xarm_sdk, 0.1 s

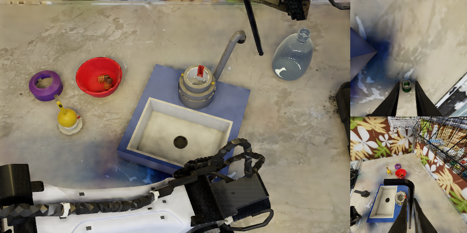R 443 -122 313, 29 83 -47, 95 -32 1, 11. L 132 -66 16, 8 -15 -98, -89 -46 0, 30. Camera 4 0 696, 48 0 -88, 0 -100 0
right.set_servo_cartesian([442.8, -122.5, 313.2, 178.7, -61.8, 72.2])
right.set_gripper_position(101)
left.set_servo_cartesian([132.5, -66.1, 15.7, 179.8, -9.9, -62.6])
left.set_gripper_position(269)

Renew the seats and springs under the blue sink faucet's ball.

right.set_servo_cartesian([442.8, -122.4, 313.2, 178.7, -61.8, 72.3])
right.set_gripper_position(0)
left.set_servo_cartesian([132.5, -66.4, 15.5, 179.8, -10.0, -62.6])
left.set_gripper_position(268)
